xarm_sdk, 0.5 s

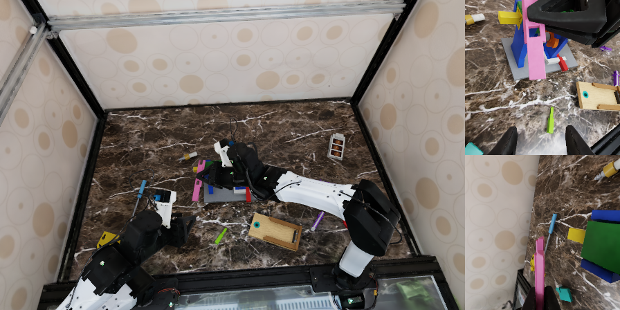R 293 114 188, 31 83 -46, 14 -52 -84, 6. L 165 163 176, 62 -52 -58, -37 -85 37, 45. Camera -113 46 927, 54 -4 -84, -7 -100 0
right.set_servo_cartesian([292.5, 114.1, 187.7, -118.7, -16.4, -11.9])
right.set_gripper_position(50)
left.set_servo_cartesian([165.3, 162.7, 175.6, 147.8, -46.3, 1.2])
left.set_gripper_position(408)

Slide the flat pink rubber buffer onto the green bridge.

right.set_servo_cartesian([292.3, 113.9, 189.5, -118.5, -16.5, -11.9])
right.set_gripper_position(0)
left.set_servo_cartesian([193.0, 156.1, 186.6, 129.9, -53.1, 22.6])
left.set_gripper_position(415)
